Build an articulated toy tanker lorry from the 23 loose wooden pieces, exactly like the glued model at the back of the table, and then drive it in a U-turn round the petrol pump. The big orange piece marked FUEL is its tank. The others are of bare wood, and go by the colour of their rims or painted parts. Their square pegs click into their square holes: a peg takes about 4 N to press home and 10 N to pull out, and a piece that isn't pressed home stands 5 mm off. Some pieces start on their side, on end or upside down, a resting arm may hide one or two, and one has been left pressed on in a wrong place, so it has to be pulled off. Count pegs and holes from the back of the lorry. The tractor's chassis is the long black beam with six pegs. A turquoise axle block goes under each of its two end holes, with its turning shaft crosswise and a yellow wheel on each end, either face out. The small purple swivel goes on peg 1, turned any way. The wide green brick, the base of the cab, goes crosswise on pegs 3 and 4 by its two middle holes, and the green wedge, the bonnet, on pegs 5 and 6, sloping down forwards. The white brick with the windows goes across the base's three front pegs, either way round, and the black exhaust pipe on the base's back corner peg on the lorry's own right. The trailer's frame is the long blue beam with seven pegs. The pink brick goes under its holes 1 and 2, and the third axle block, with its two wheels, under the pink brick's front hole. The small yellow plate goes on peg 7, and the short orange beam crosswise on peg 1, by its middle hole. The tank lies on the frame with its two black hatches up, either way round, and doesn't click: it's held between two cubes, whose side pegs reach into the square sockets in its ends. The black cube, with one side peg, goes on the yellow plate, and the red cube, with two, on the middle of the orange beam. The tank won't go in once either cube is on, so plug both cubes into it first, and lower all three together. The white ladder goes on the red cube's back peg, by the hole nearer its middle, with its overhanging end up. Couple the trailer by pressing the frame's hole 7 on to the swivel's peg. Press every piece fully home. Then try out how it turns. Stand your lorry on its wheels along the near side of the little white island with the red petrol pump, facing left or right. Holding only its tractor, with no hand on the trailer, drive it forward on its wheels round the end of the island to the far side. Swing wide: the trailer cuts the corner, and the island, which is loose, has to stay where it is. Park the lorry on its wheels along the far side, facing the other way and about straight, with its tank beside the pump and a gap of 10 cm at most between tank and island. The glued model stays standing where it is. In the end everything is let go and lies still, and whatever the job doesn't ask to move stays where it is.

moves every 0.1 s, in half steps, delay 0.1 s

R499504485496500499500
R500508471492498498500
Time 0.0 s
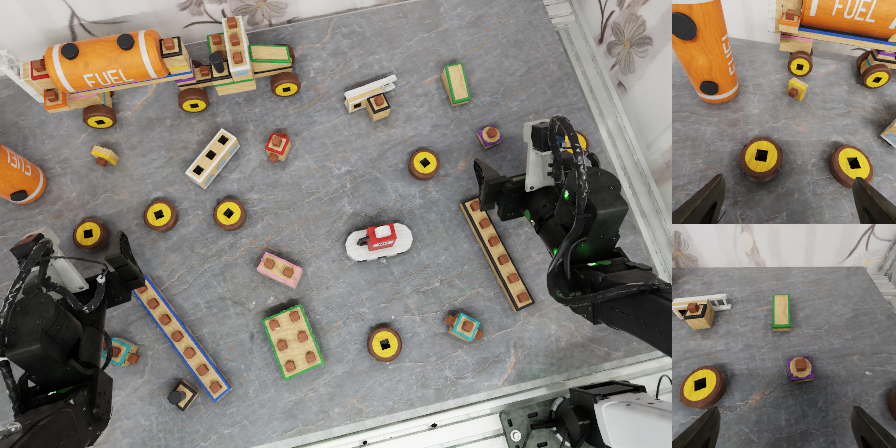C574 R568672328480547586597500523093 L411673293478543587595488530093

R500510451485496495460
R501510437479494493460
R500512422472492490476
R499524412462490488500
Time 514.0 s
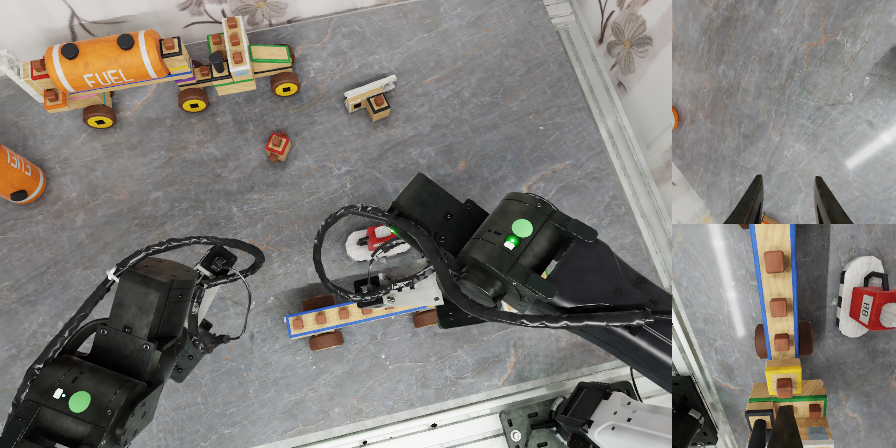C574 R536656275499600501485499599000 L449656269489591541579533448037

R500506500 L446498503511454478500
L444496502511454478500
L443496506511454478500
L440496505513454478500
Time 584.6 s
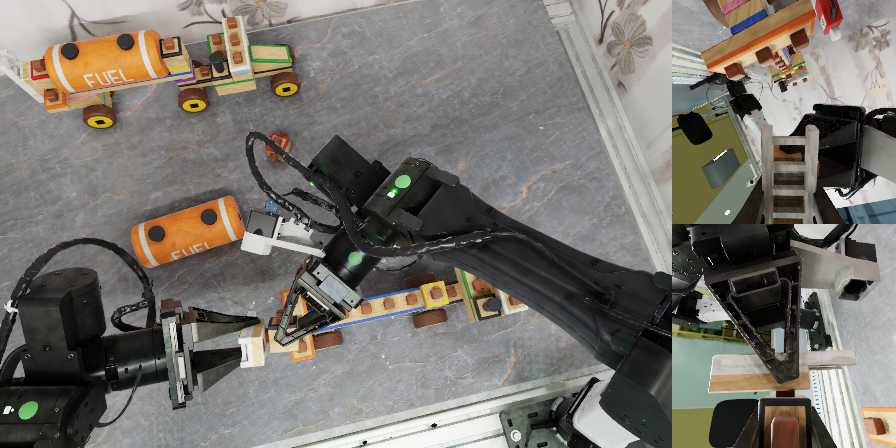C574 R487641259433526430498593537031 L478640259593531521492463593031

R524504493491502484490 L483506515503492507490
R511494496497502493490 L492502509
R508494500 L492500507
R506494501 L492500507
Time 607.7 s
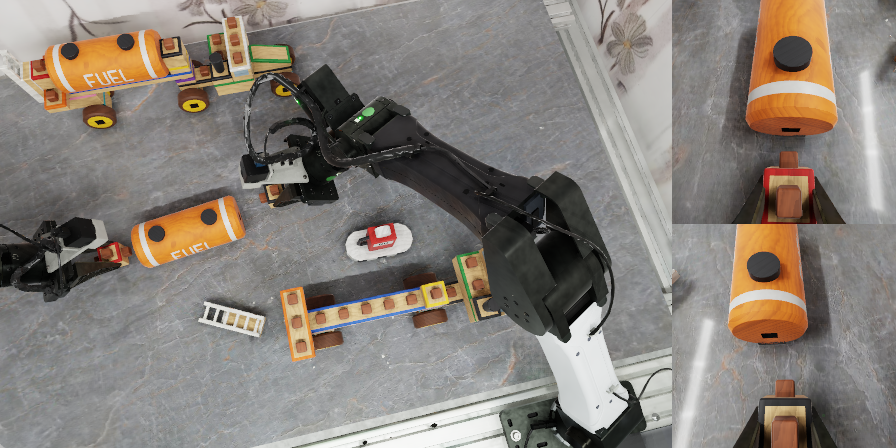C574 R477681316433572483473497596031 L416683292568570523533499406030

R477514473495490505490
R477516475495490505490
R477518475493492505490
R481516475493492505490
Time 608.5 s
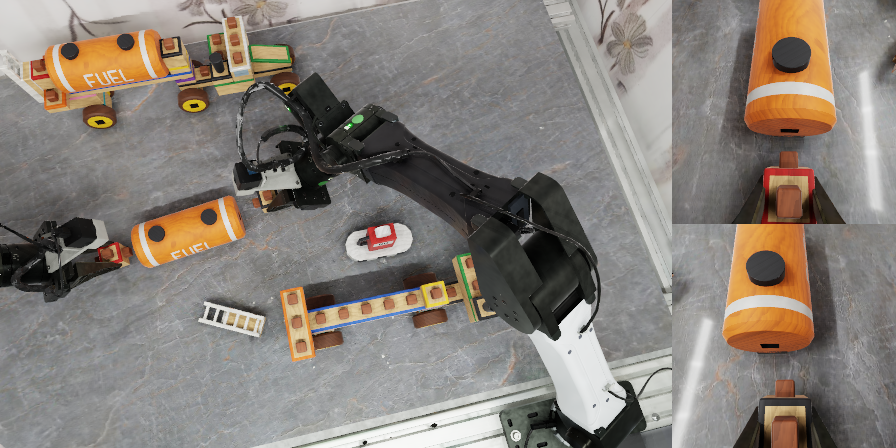C574 R474683315432572482470495595031 L416683292568570523533499406030

R489508477491494502490
R490508479493494503490
R496506483494496501490
R500502492
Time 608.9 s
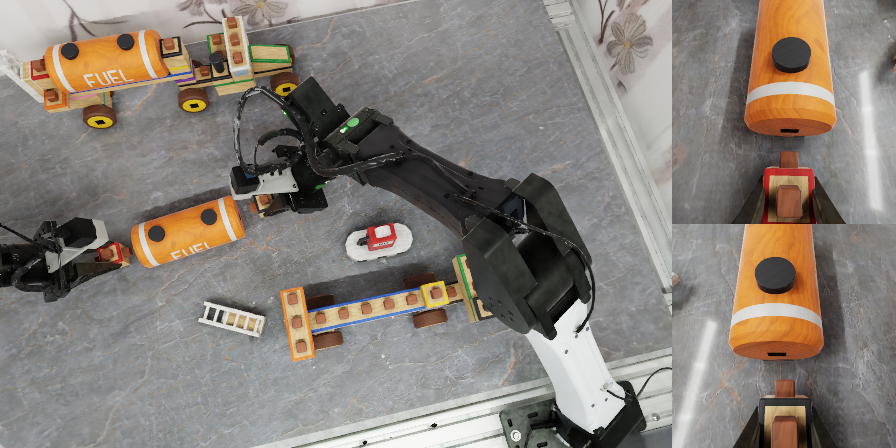C574 R472684313432570479468497595031 L416683292568570523533499406030

R503500497
R504502499
R504502499
R504502501
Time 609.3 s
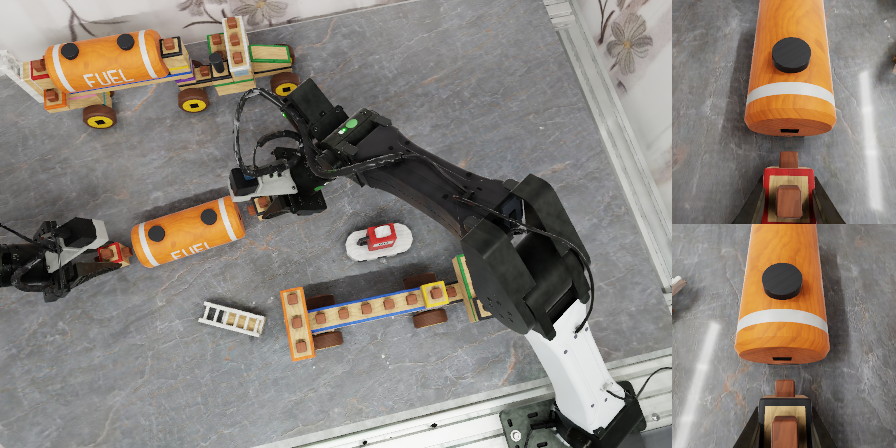C574 R472684312432570478468498595031 L416683292568570523533499406030

R504502501
hold
hold
hold
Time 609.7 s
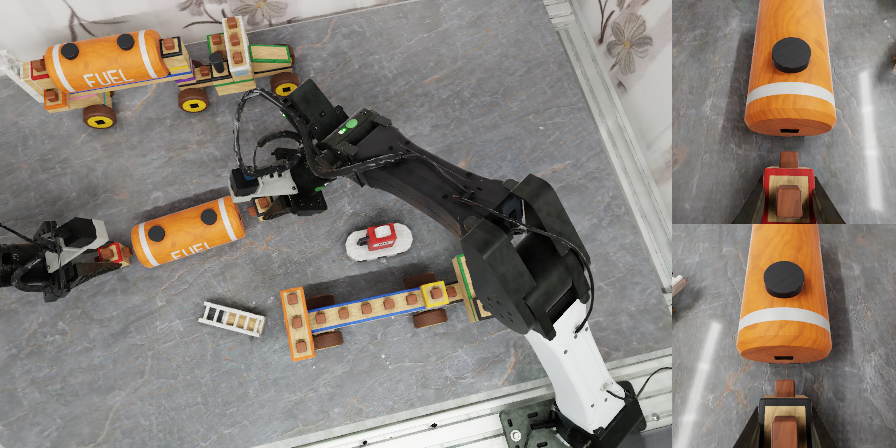C574 R472684311432570478468499595031 L416683292568570523533499406030

R496500499 L504502501
R490502498 L510502502
R485502495 L513502505
R485500495 L511502506
R483500494 L509502508
R483498494 L509502508
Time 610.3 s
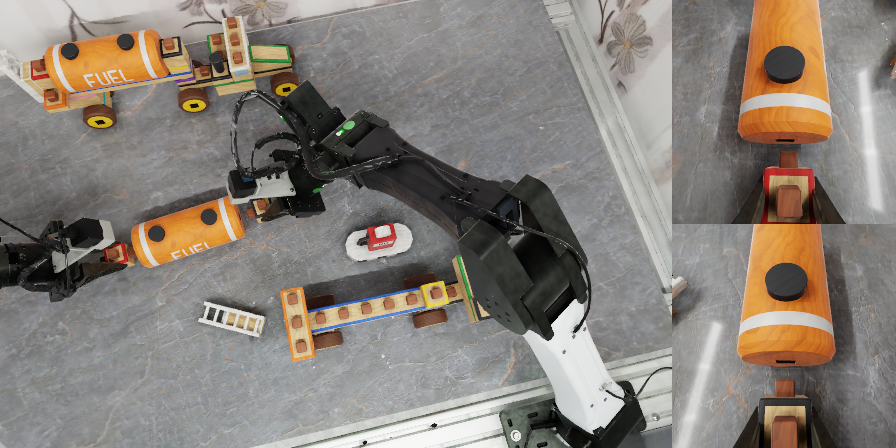C574 R471684311432570477467499594031 L418683292568570522532499405030

R484498499 L505502507
R488500499 L503500507
R491500502 L499500506
R493500505 L499500506
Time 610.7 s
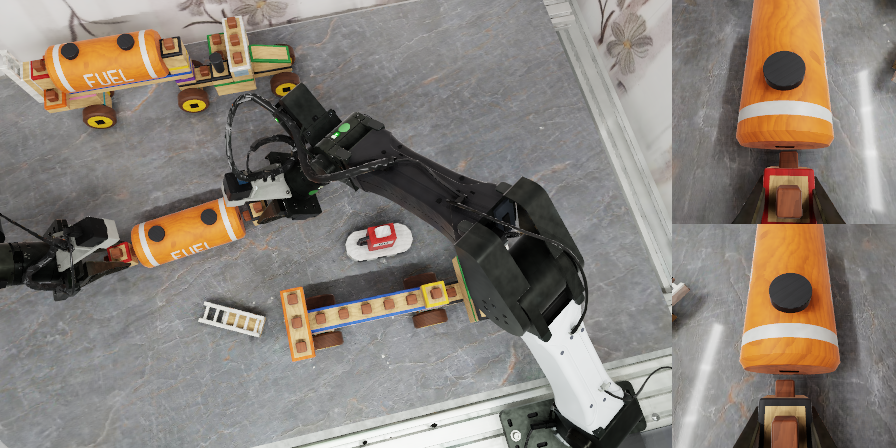C574 R470684310432570476467500594031 L419683292568570522532499405030

R493500505 L499500504
R493500505 L499500504
R495500503
R495500503
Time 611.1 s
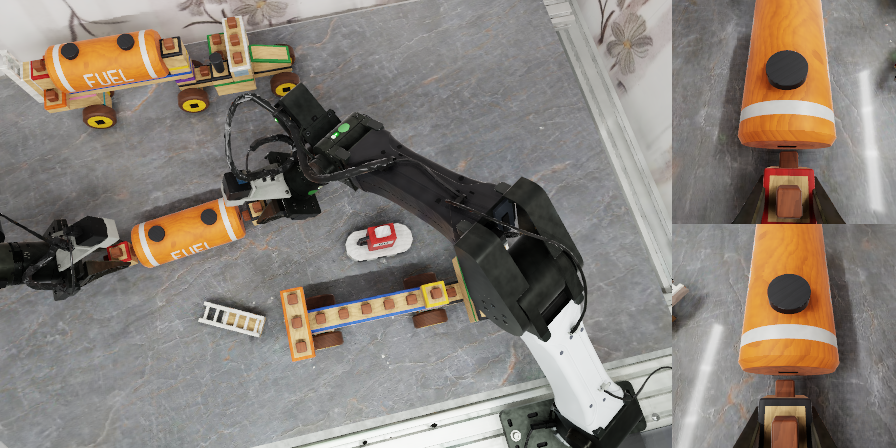C574 R470684310432570477467500594031 L419683292567570523532499405031

R497500503
hold
hold
hold
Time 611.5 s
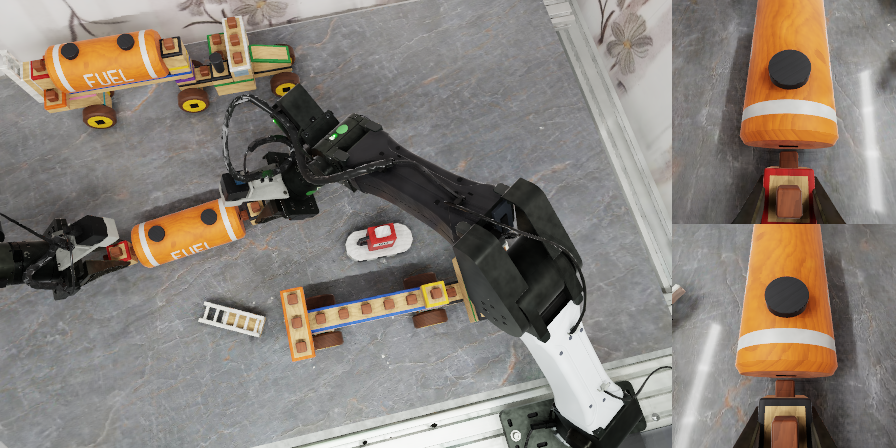C574 R469684310432570478468499595031 L419683293567570523533500406031

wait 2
R498498500
R497498497 L504498501
R495498497502498502490 L506498501
R495498497 L505498503500502500490
R493500494 L505500503
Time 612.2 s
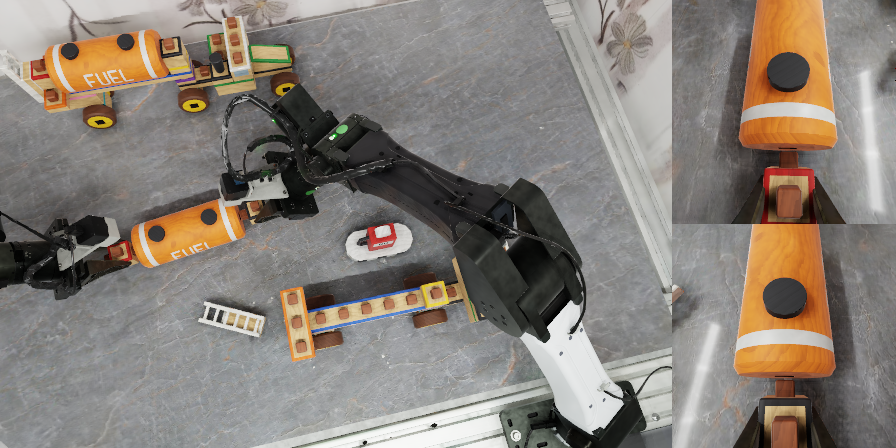C574 R469684310432570478468498595031 L419683293567571523533499405031

R493500494 L505500503
R489500494 L507500506502504500490
R487500493500496500490 L511500506
R491500494 L509500504
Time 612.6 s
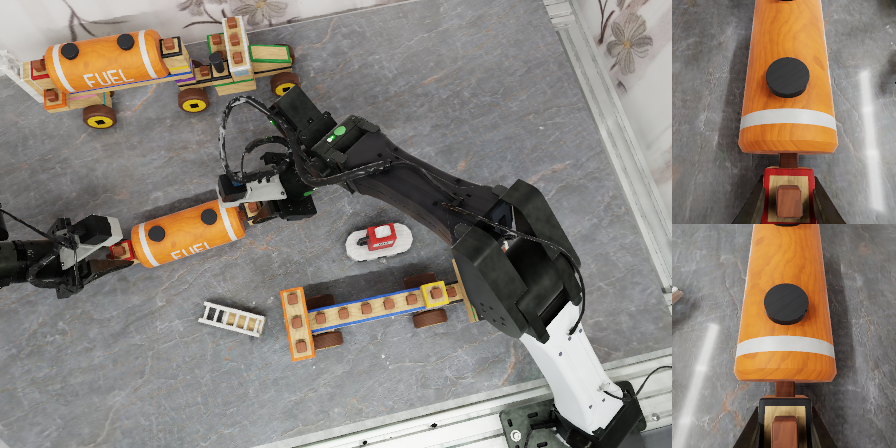C574 R468684310432570478467497594031 L420683293567571522532500405031

R493500492 L505500503
R500500492
R501500494
R501500494
R501500494
R501500494
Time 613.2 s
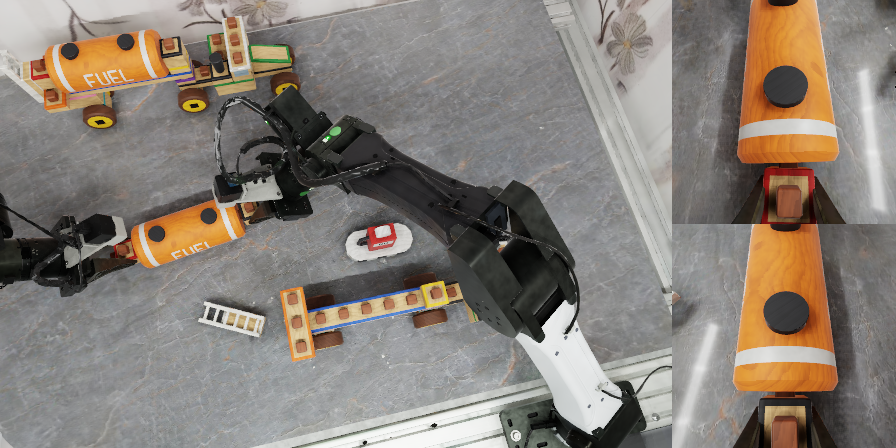C574 R467684310432570478467497594031 L421683293567571522530500405031

R501500494
R501500496
R501500496
R501500496
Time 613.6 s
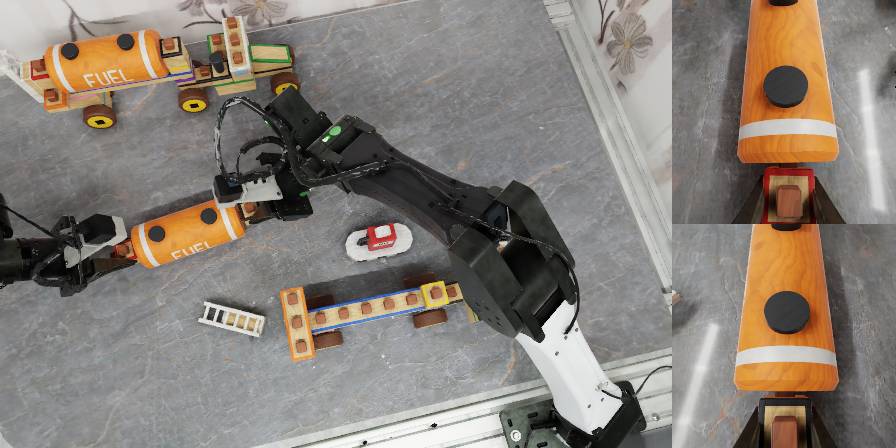C574 R467684310432570478467497594031 L421683293567571522530500405031

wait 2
R495500495 L503500503
R491500494 L507500504
R491500494 L505500503
R493500496 L505500503
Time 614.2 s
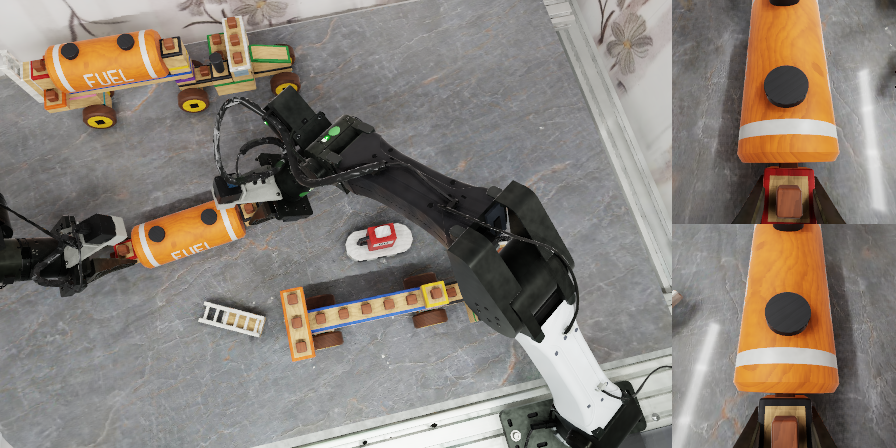C574 R467684309432570477466497594031 L422683293567571522530500405031

L503500503
L503498503
L503500503
L503500503
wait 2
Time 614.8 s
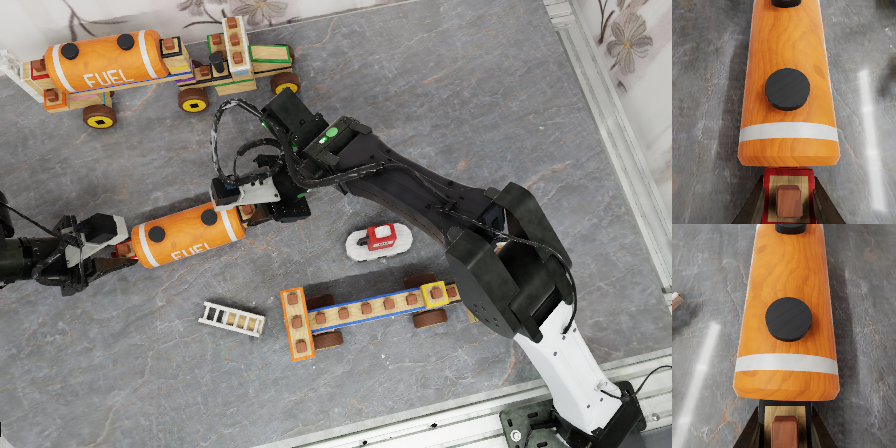C574 R466684309432570477465497594031 L422683294567571522530500405031

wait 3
R498484500 L500484500
R498470500 L500470500
R502444498 L502444498
R505422497 L505422497
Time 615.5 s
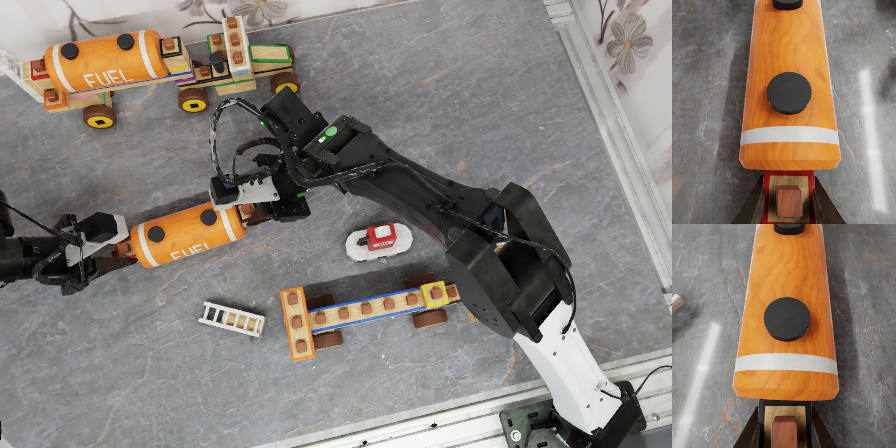C574 R466683309433570477466498594031 L422682294567571522530501405031

R514398493 L512398492
R521376488 L521386488
R537360479505502505490 L539386480495502495490
R551348474505504507490 L552390476495504495490
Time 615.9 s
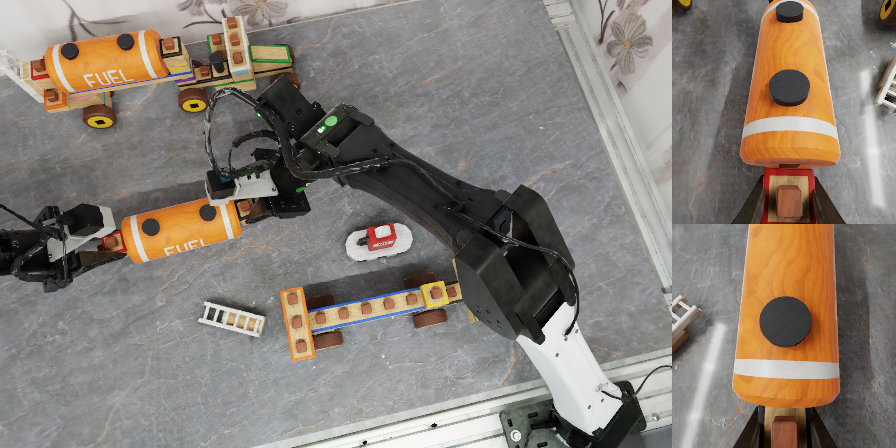C574 R467676308434571476466501594031 L423670293566572523531503405031

R567360465505504505490 L570400470495504493490
R578378461505504505490 L580412462493504492490
R583406458503504505490 L585430459493504492490
R585424457 L587446455491504492490
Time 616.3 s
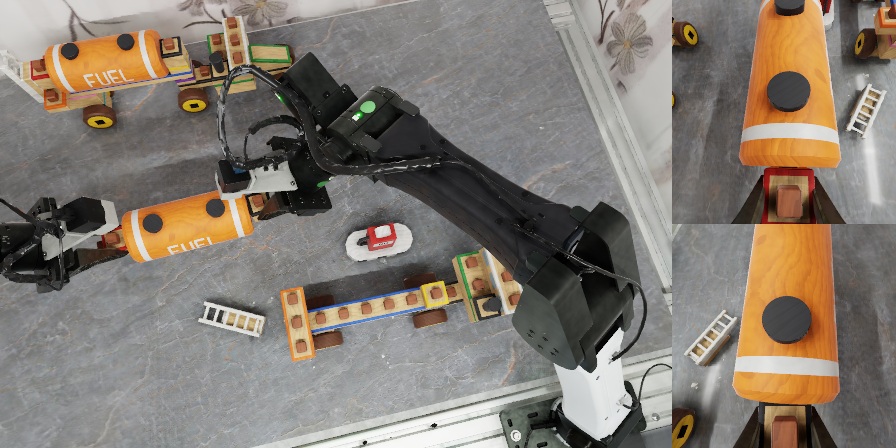C574 R476659304433571478468499595031 L431655291565572522528505404031

R565442465 L569466464492502490490
R564446467505502505490 L569472466492502490490
R569448464507502508490 L571474466494500490490
R562450466507500508490 L566476471495500493490
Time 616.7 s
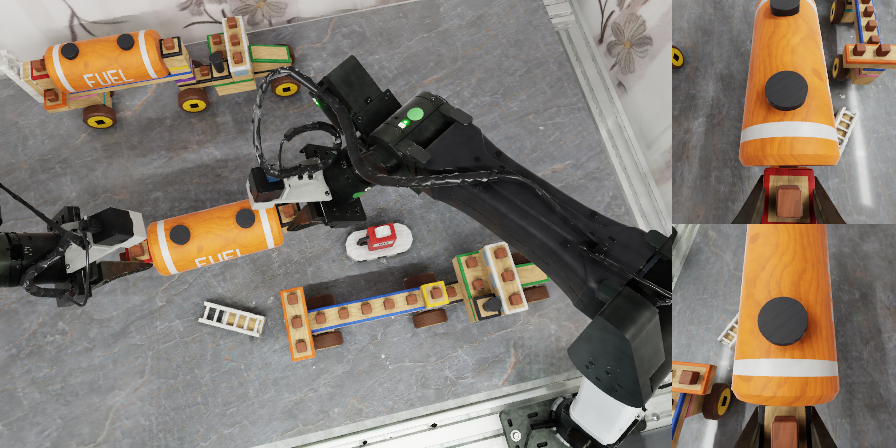C574 R487655298434572478471503596031 L442650285566573519525502403031

R566446469510500510490 L569474474499502494490
R568450468510500510490 L570476478501502494490
R562460466508500510490 L564484479499502494490
R567462465508500510490 L568486478499502494490
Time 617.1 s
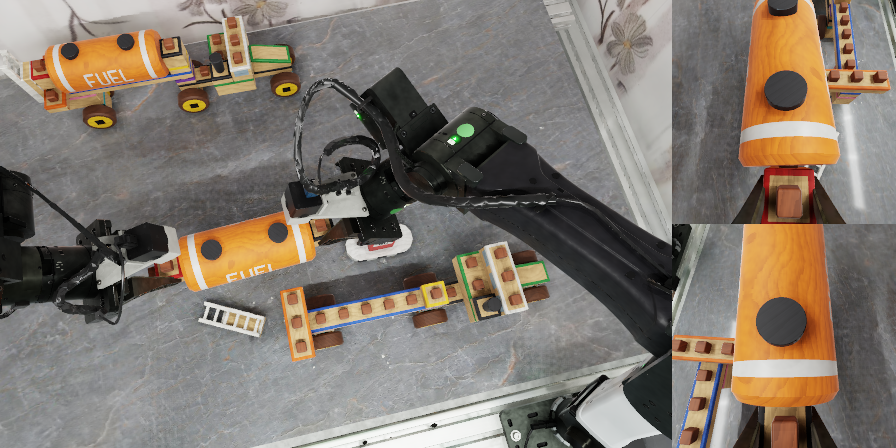C574 R497651293434572480473503596031 L452647280567572516523500403031

R569464464508500510490 L570486478501500494490
R561470466508498510490 L561490480501500494490
R563470462508498510490 L565490481503502495490
R568474459508498512490 L569492484503500495490
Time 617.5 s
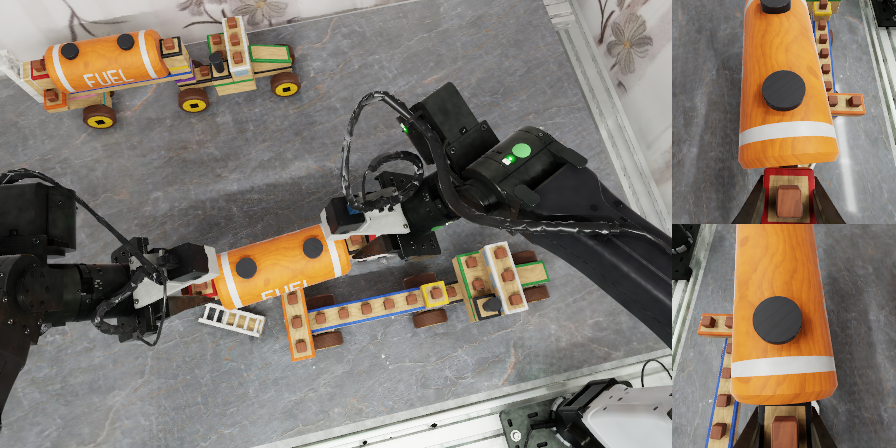C574 R508650288433572482475502597031 L463646274568572514522498402031

R561478462506498510490 L562496489
R564480459506500510490 L566496488503500495490
R566484459506500510490 L566498490505500495490
R560490460504498509490 L559500492505500497490
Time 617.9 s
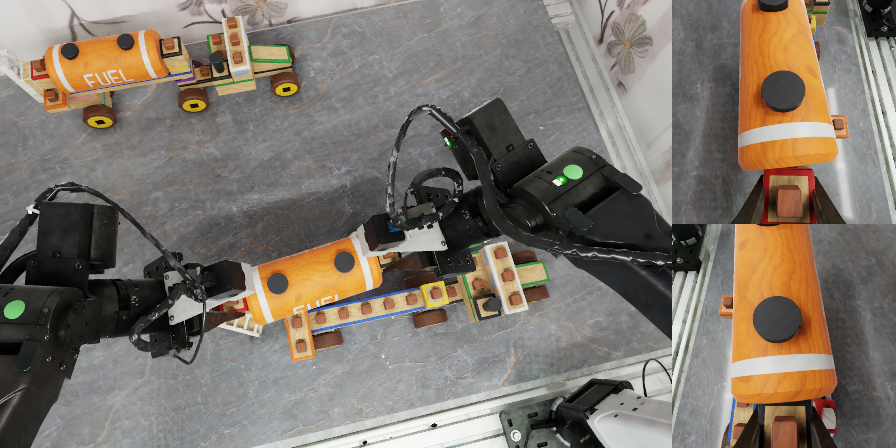C574 R518649283433572484477501597031 L473647269569572512520497402031

R557494461504498509490 L559504494507500497490
R551498464506498510490 L551508501507498497490
R551502462504498509490 L551512501507500497490
R535494471504496509490 L535504508509498498490
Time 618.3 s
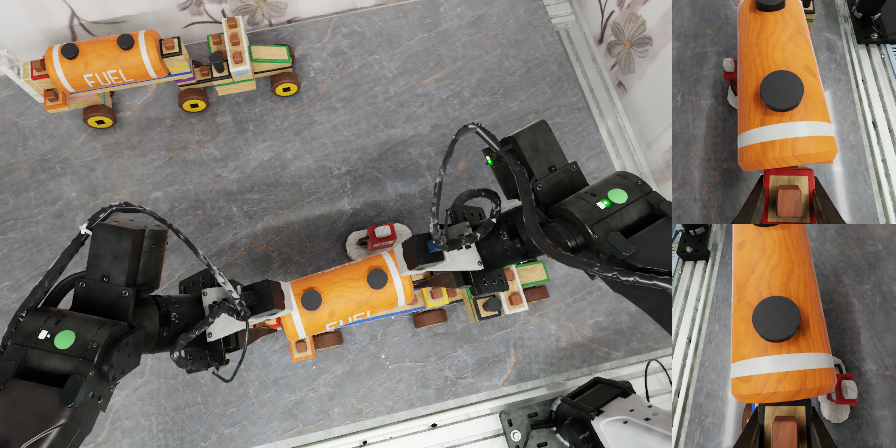C574 R527651279433572485479501598031 L482649265569572509518496402031

R525496477506496510490 L526506514511498498490
R519500478504496509490 L519508514511498498490
R520504476504496509490 L522512513511498498490
R519502479504498509490 L519510516511498498490
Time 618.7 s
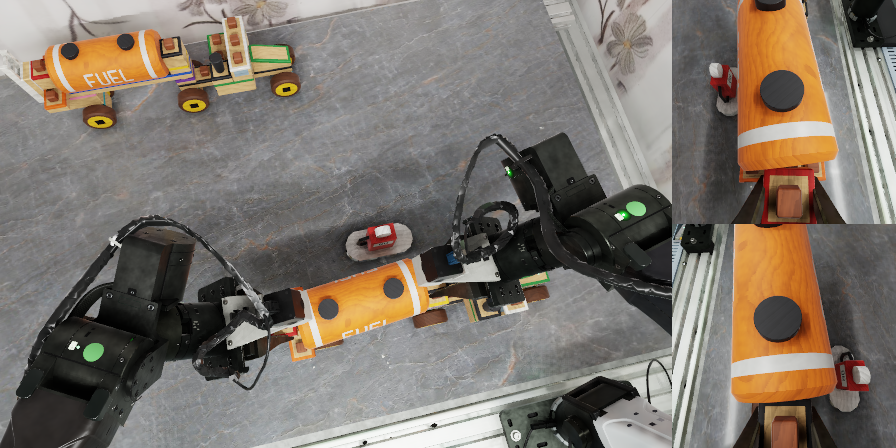C574 R531653276433572485479501598031 L486651263570571508517495402031

R514498483506498510490 L514506519511498498490
R509498486506498510490 L512504521513498499490
R507500487506496510490 L509508522513498499490
R506504489504496509490 L508512520512498501490
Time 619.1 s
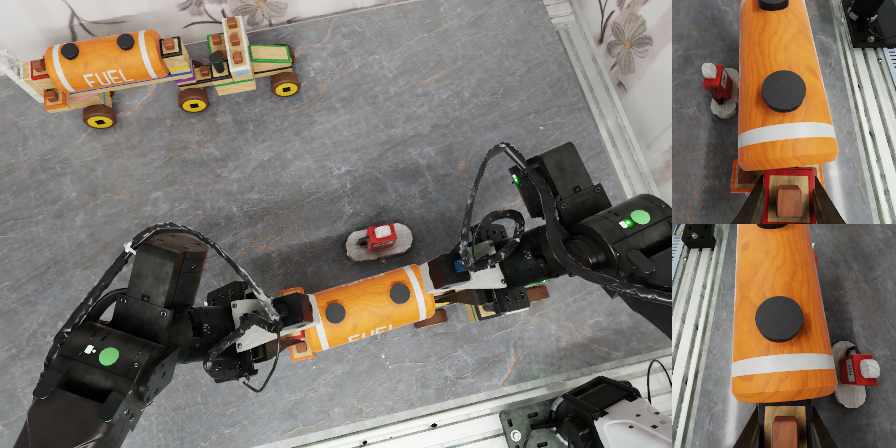C574 R533655275432572485479501598031 L488653262570571508517494402031

R506504491504498509490 L508508522512498501490
R504500491504498509490 L506504522513498499490
R502496490505498507490 L505498524513500499490
R502492490505498507490 L506496522511500498490
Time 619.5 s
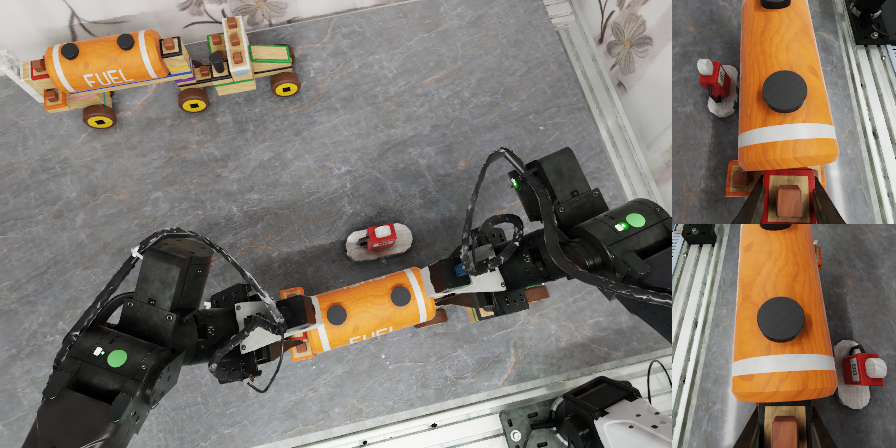C574 R533657275432572485479500598031 L488655262570571509518495402031

R504490493503498507490 L506494522511500498490
R504490493503500507490 L506494522511500498490
R504490493503500507490 L504494519510500500490
R502490490503498507490 L503496515508500500490
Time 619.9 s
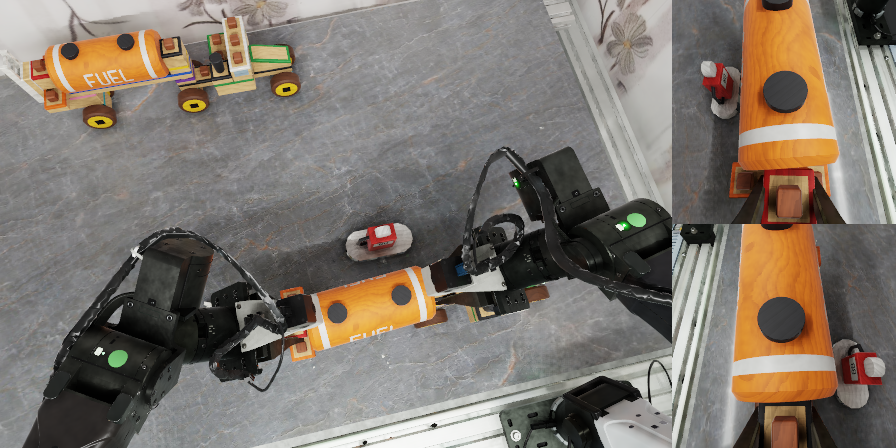C574 R534657275432572485479500598031 L488655263570571510518497402031

R500492492503498507490 L502498511
R499496496 L503500507
hold
hold
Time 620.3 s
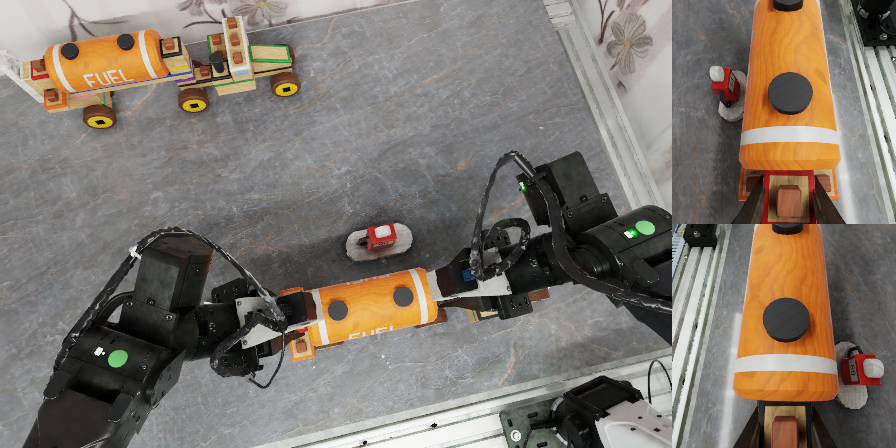C574 R534656274430570486479498598031 L489655265570570513518499402031

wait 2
R500504500 L500506498
R502508500503502503490 L500510498502498498490
R502510502 L501512496
R501510504505502503490 L499514494502496498490
R501504504 L499510494
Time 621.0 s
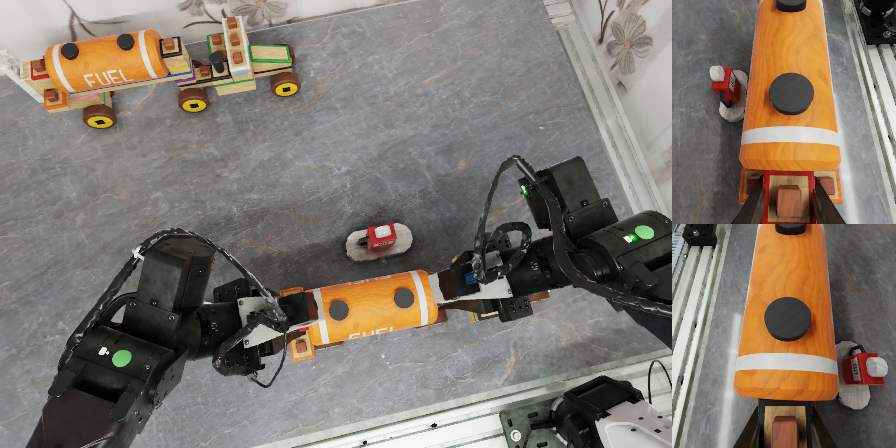C574 R534657273429570487479497598031 L489656265570570513518501402031

R499500506 L497504495
R499498504 L497500495
R499498504 L497498495
L497498493
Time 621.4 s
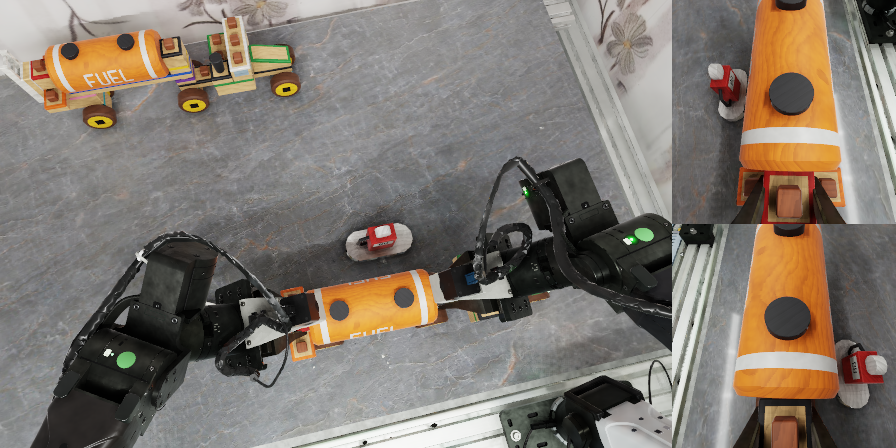C574 R535658274429569488480496598031 L489657265570570514519501402031

L497498493
L497500495
L498502498
L498502498
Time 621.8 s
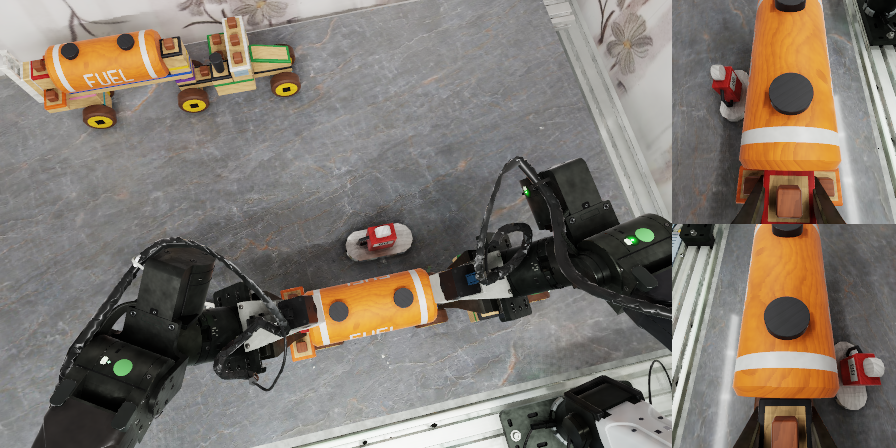C574 R534658274428569488479495598031 L489657264570569515520502402031

L498502498
L498502498
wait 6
L496504499
L496504499
R502504500498502498490 L496506499
R502506500 L496506499
R502508500497502497490 L496506499
R502510500 L498506502498500502490
R502510500495502495490 L500506502
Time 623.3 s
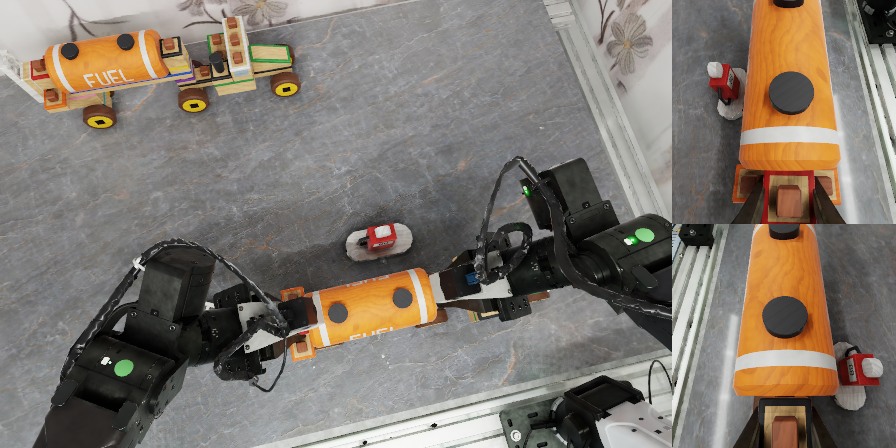C574 R534657274428569488479495598031 L489657264570570515520501402031

R502512500493502494490 L497508503
R502514500493502494490 L497510503496500501490
R502516500491502494490 L497512503
R502518500491502494490 L499514504
R502520500491502494490 L500516502493500503490
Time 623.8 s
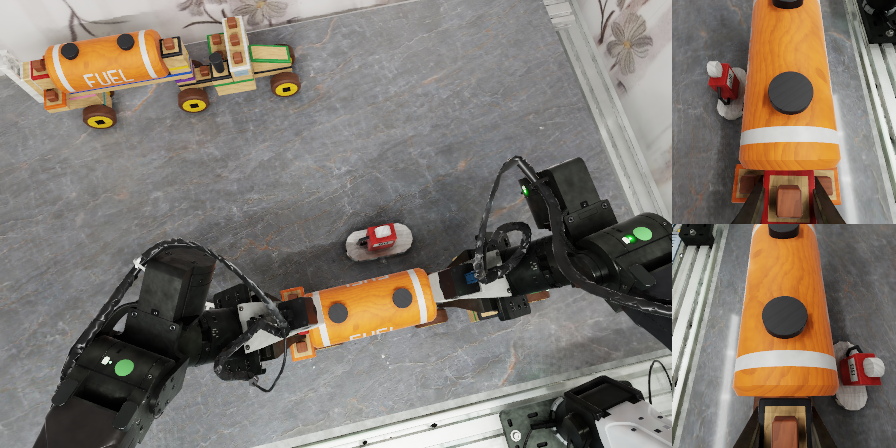C574 R534658274428569488479496598031 L489658264570570515520501402031

R502516500493502494490 L500514502
R502514500493502494490 L499514504
R502512500493502494490 L497514503
R502512500493502494490 L497514503
